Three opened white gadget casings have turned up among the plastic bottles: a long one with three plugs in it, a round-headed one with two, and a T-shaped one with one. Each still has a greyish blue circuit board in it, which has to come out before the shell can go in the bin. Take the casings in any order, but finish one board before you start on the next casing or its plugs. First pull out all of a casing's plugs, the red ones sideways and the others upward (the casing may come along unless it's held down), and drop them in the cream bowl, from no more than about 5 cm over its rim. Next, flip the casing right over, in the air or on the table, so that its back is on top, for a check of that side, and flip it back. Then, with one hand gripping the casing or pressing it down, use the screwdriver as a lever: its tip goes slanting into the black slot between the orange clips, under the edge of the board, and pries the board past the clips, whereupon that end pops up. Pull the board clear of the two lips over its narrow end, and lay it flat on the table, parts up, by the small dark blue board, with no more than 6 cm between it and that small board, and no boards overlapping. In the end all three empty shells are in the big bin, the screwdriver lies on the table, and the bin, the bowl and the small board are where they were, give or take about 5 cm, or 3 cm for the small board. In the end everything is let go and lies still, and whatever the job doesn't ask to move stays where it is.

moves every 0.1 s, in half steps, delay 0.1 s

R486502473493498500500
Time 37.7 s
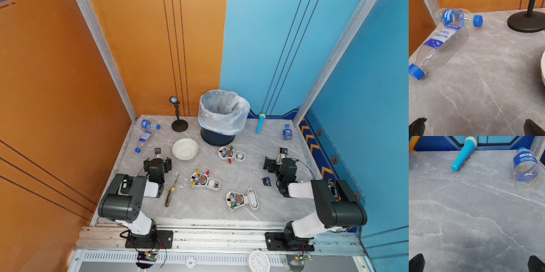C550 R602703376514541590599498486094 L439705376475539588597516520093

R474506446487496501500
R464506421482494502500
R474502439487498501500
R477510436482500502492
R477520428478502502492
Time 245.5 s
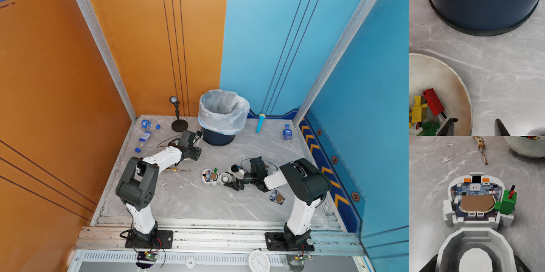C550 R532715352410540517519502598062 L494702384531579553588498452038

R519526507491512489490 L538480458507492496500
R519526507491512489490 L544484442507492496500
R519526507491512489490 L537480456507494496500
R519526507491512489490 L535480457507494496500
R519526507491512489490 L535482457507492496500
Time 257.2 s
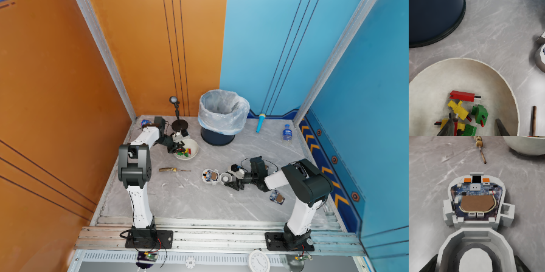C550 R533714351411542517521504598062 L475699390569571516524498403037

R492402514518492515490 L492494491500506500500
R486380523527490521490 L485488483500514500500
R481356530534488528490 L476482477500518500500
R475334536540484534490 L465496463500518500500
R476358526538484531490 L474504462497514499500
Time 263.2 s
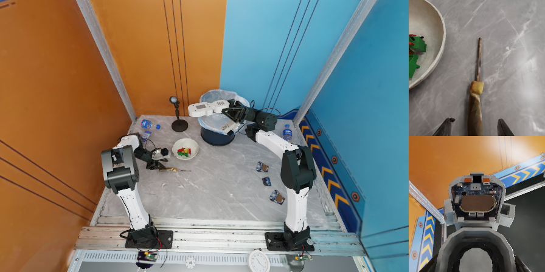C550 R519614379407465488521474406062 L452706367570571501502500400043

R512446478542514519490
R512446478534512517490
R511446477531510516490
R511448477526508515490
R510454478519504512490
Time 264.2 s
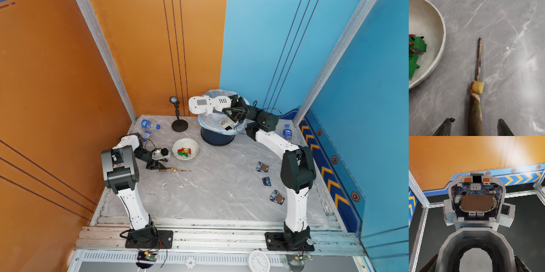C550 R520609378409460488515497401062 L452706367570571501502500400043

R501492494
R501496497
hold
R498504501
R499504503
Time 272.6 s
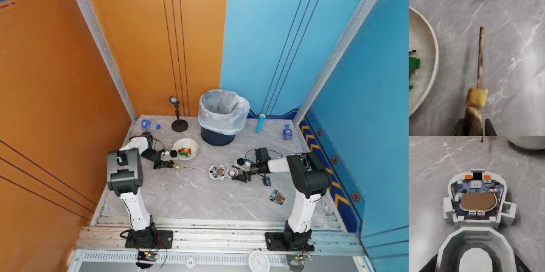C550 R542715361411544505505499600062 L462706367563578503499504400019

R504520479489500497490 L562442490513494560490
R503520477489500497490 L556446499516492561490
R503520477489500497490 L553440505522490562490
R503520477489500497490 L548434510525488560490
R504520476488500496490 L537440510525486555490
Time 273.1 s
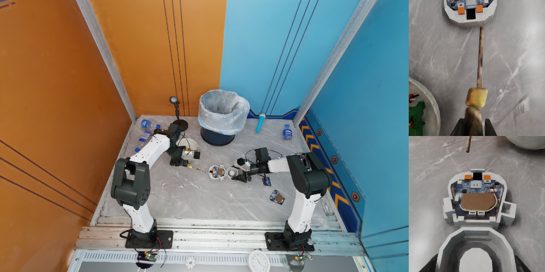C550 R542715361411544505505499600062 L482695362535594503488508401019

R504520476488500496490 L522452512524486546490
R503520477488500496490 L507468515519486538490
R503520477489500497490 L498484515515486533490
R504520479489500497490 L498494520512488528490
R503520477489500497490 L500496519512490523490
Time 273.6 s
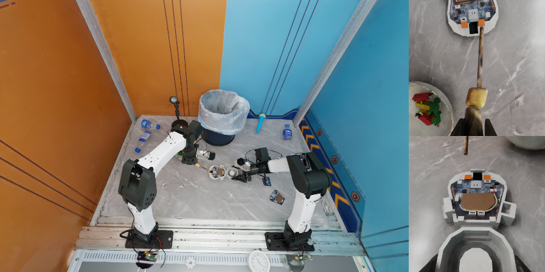C550 R542715361411544505505499600062 L490688361514599510486512402019

R503520477489500497490 L504496518513492518490
R503520477489500497490 L505494520514492515490
R504520476488500496490 L505494520514494515490
R504520476488500496490 L509494523514494515490
R504520476488500496490 L504494521515494512490
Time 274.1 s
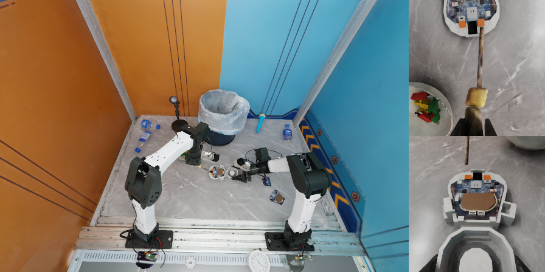C550 R542715361411544505505499600062 L493689361505599510486511402019

R503520477489500497490 L499492522515496509490
R503520477489500497490 L494490520514496508490
R504520479489500497490 L493490523513496506490
R503520477489500497490 L495490522514496503490
R503520477488500496490 L496490521514496503490
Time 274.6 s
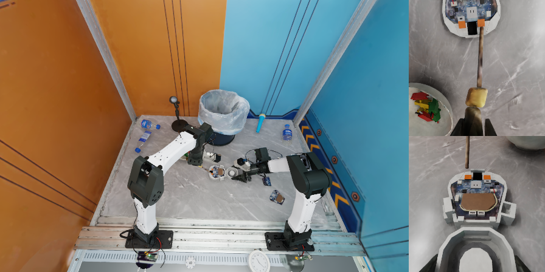C550 R542715361411544505505499600062 L494689361502599511487511402019

R503520477488500496490 L498490520513496502490
R503520477488500496490 L501490516510498501490
R504520479489500497490 L502492511507500500490
R504520479489500497490 L502492508
R504520479489500497490 L502494503
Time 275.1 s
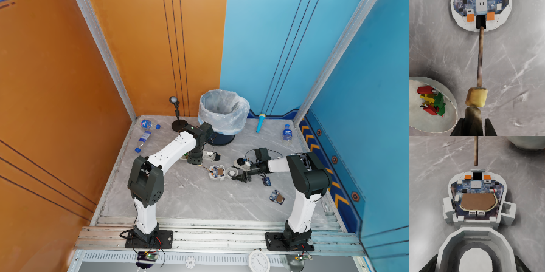C550 R542715361411544505505499600062 L493689363499599515488515402019

R503520477489500497490 L503496501
R503520477489500497490 L502496499
R503520477489500497490
R504520476488500496490
R504520476488500496490
R503520477488500496490 L502502499
R504520479489500497490 L503508501498500501490
R504520479489500497490 L504512502
R503520477489500497490 L504518502497500502490
R503520477489500497490 L505522504495500503490
R503520477489500497490 L505528504493500504490
R504520476488500496490 L505532504491500505490
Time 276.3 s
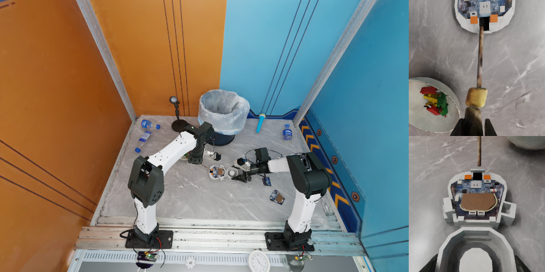C550 R542715361411544505505499600062 L494689364499599516487516402019

R504520476488500496490 L506534501491500505490
R504520476488500496490 L508530502491502505490
R504520479489500497490 L510528501493502504490
R504520479489500497490 L513528502493502504490
R503520477489500497490 L512530500493502504490
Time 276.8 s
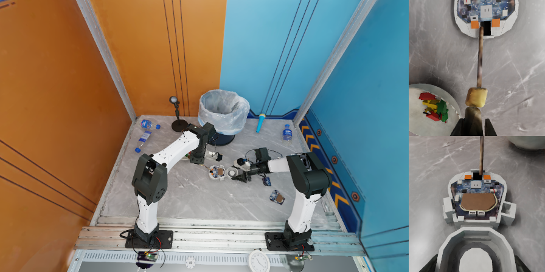C550 R542715361411544505505499600062 L495691365498599514486514402019

R503520477489500497490 L507526500493502504490
R503520477489500497490 L503522498493500504490
R504520476488500496490 L499518498495500503490
R504520476488500496490 L499518498
R503520477488500496490 L499518498
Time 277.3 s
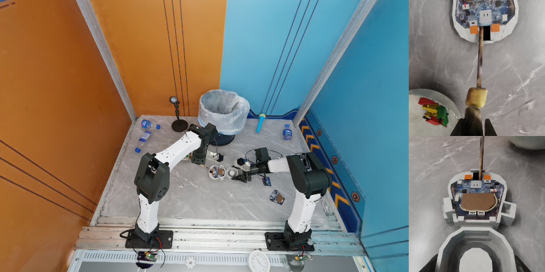C550 R542715361411544505505499600062 L497693365498599513485513402019

R503520477489500497490 L499518498495500503490
R503520477489500497490 L499516498
R504520479489500497490 L499512498
R503520477489500497490 L499506498
R503520477488500496490
R504520476488500496490
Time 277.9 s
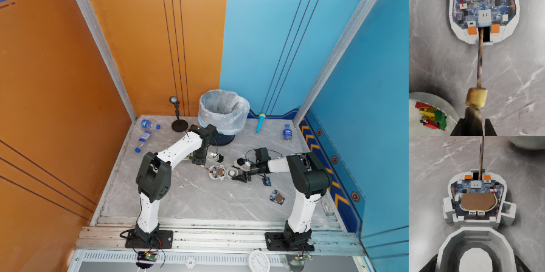C550 R542715361411544505505499600062 L497695365497599512485511402019

R504520476488500496490 L494508499498500489490
R503520477489500497490 L491516496499498479490
R504520479489500497490 L489522493498498471490
R503520477489500497490 L487514494501498464490
R503520477489500497490 L488514496503500463490
R503520477489500497490 L486512497503502463490
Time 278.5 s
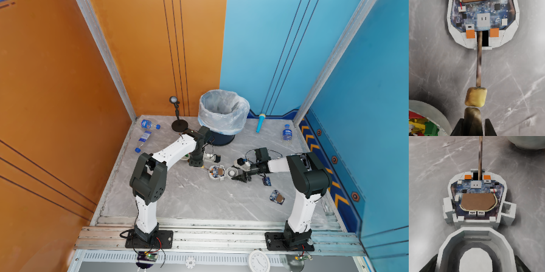C550 R542715361411544505505499600062 L495699364510599511489512401019

R504520476488500496490 L487512498504502465490
R504520476488500496490 L487510498503502467490
R503520477488500496490 L489510497504502469490
R504520479489500497490 L488512496504502472490
R504520479489500497490 L488514496503502470490
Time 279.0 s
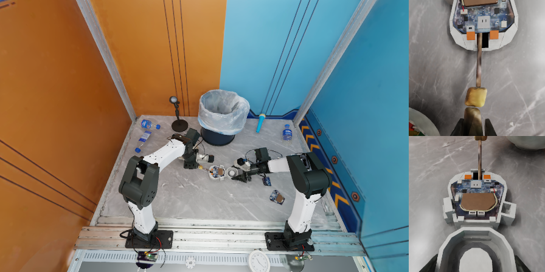C550 R542715361411544505505499600062 L493703364530595512493514401019

R503520477489500497490 L490514495503502470490
R504520479489500497490 L490514495503502470490
R503520477489500497490 L490514495504502472490
R503520477489500497490 L492510495504502479490
R503520477489500497490 L492510495505502481490
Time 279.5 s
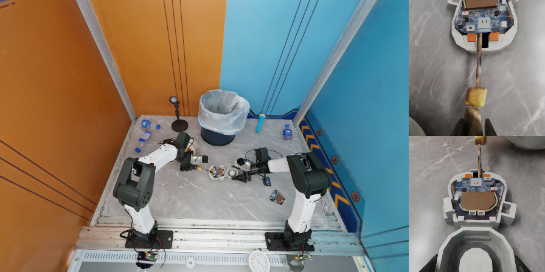C550 R542715361411544505505499600062 L491706364546588512497515401019

R504520476488500496490 L492510495505502481490
R504520476488500496490 L491508494505502481490
R504520476488500496490 L492504495504502488490
R503520477489500497490 L494500494503502493490
R504520479489500497490 L494498494
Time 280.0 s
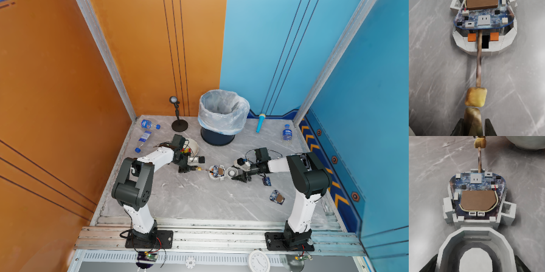C550 R542715361411544505505499600062 L491708364555583513498516401019

R503520477489500497490 L494498494
R503520477489500497490 L494498494
R503520477489500497490 L494498494
R504520476488500496490 L494496494
R504520476488500496490 L497496495
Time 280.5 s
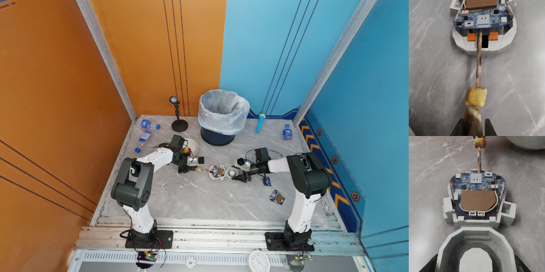C550 R542715361411544505505499600062 L491709364556582513498517402019

R504520476488500496490 L498496497
R503520477489500497490
R504520479489500497490
R503520477489500497490
R503520477489500497490
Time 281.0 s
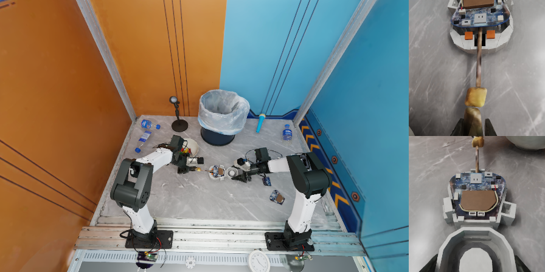C550 R542715361411544505505499600062 L490708363556582513498517401019

R503520477489500497490
R503520477488500496490
R504520476488500496490
R502510487491500496490 L486490504503500501490
R500498500496500498490 L472480503502500503490
R500498500496500498526 L448472504500500496490
R500498500496500498526 L436468502500500488490
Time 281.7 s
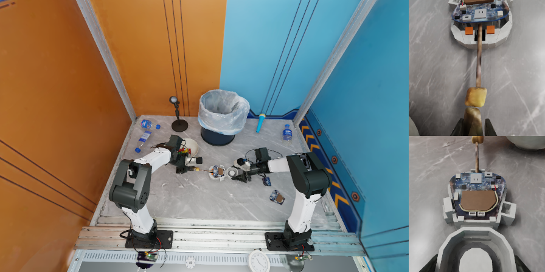C550 R542715361411545505505499600063 L487707363555582513499517401019

R500496500496500498523 L436490488489500479490
R495484503 L449510470481504472490
R495482503 L480514468482508474490
R489454505498500489500 L491534459477508474490
R484426505498500478500 L494550452472506473490
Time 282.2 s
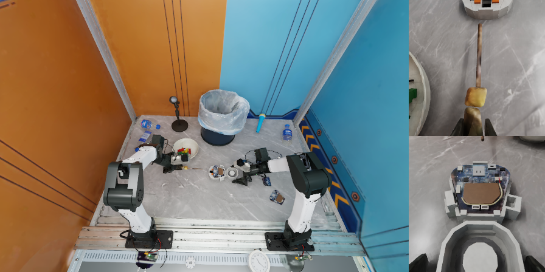C550 R543717360412548504505501600087 L472706363561578513504514401019

R484426505499500479500 L499546456474506476490
R472428508503500477500 L499542468480504482490
R464444506502502473500 L509534476485504483490
R447454505500502462500 L514532480489504486490
R435450509503504458500 L511534484487502487490
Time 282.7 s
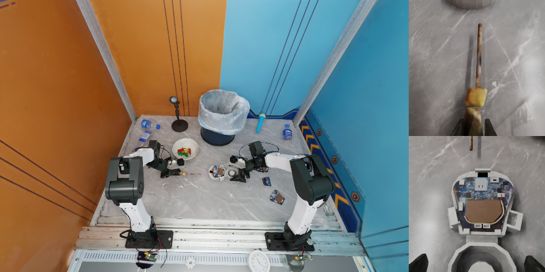C550 R538711359424565500503503600087 L470713358566575505503504400019

R457450517505506474500 L512526488491502489490
R465456519503510475505 L511518491493502488490
R471466513500510474505 L511516491494502490490
R463466516501510476500 L513514490491500489490
R466472509501506486500 L513516490491500489490
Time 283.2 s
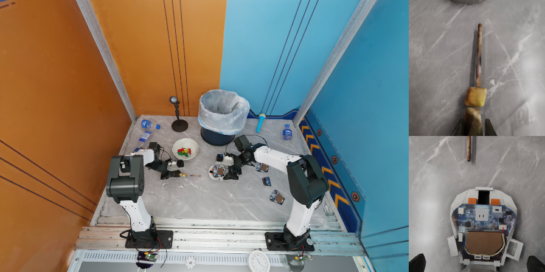C550 R529706360442581501502500600092 L470715357567574505503504400019

R476480507499508487500 L512514488489500490490
R480482510498508489500 L512514488489500490490
R474474516499506491500 L512514488489500490490
R468470513501504494500 L512514488489500490490
R469470510501504494500 L510510489492500491490
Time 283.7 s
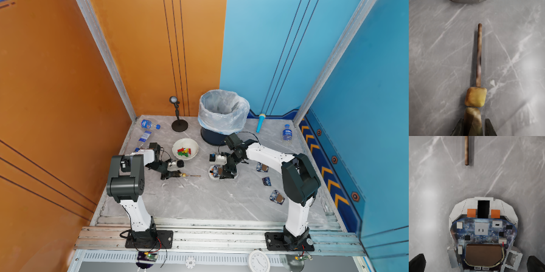C550 R525706360454589500502501600092 L470716357568574504503503400019

R472474508502506496500 L507504493496500493490
R471474511502506496500 L505498497
R476476510
R480474513502504503500
R484476512502504508500
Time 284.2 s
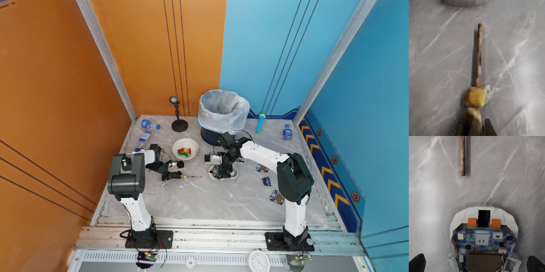C550 R522705360461592500502501600092 L471717356570571502503500400019

R482474513504504510500
R481474512502504511500
R480474513503504512500
R481476512502504511500
R485482507502502511500
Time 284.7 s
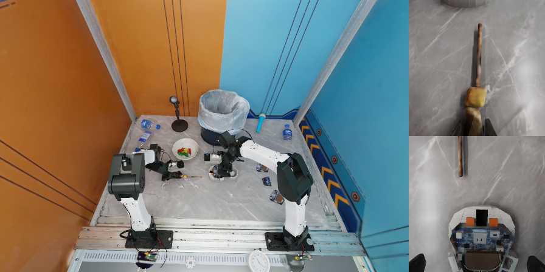C550 R522704360462592501504501600092 L471717356570571502503500400019

R486486504501500509500
R489490502501500506500
R492490502
R495492503
R497494502
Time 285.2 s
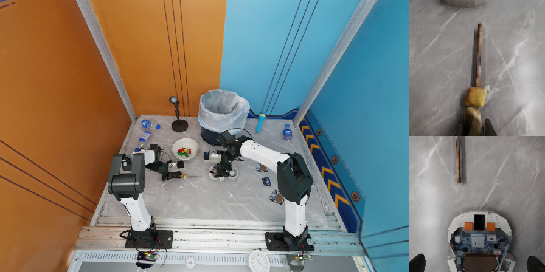C550 R520703361459591501505501600092 L471717356570571502503500400019

R498496501
hold
hold
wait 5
R498514501 L500502500498500501528
R495532503 L500502500498500501528
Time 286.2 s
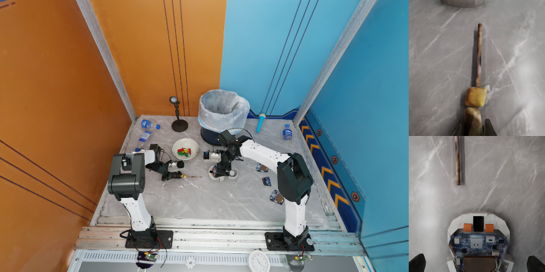C550 R520703361459591501505501600092 L471717356570571502503500400021

R495542503 L500500500500500500522
R499554498
R505558492495500496500 L491476501501502509507
R506558491492500495500 L484456501501502516507
R505552490492500495500 L480442503502502522500
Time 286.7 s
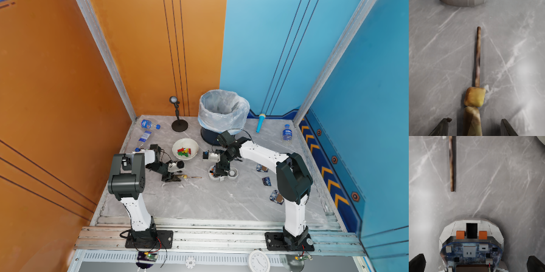C550 R518704363456590505505497600092 L471717355570571501503498400050

R505546490492500495500 L482440504505502523500
R509544488492500495500 L489446502503502528515
R509544488491500494500 L495456496500502531515
R509544485491500494500 L500462496498502532508
R509542488491500494500 L496468498500500523500
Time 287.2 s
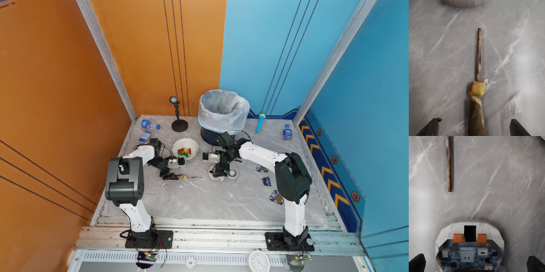C550 R518706363456590505505497600092 L469709356561579500501500400067

R509540488491500494500 L494472501502498522520
R509540485491500494500 L496472500503498524520
R509540485491500494500 L500468504505500527510
R508536486491500494500 L501462506505500527500
R505522492495500496500 L498462508505500527500
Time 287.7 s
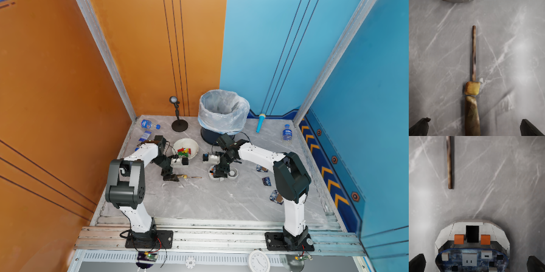C550 R518709362457590503504499600092 L471707355551586498499498400086

R501506497 L494470506505498520500
L493476504505496516500
L492480502505496511500
L493478504505498509500
L496478505507498507500
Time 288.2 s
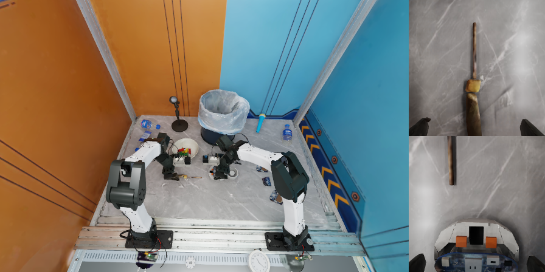C550 R519711362458591501504500600092 L470705355544590497499497400086

L497476507509498506500
L500478507508500505500
L500486507
L499496503
hold
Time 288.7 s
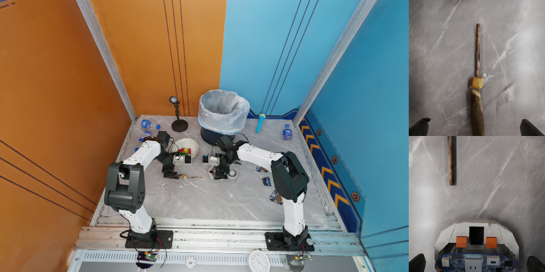C550 R519711362458591501504500600092 L470702356542591501499501400086

hold
hold
hold
R503498501500500500474
R501498502500500500474
R501498502500500500486
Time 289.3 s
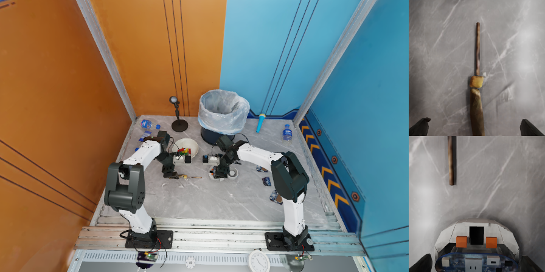C550 R519711362458591501504500600076 L470702356541591501500501400086

R501498502500500500494
R501498502500500500494
R501498502500500500494
R501498502500500500504
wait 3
R491496501
R481494500
R478478502
R473466502
R490452506
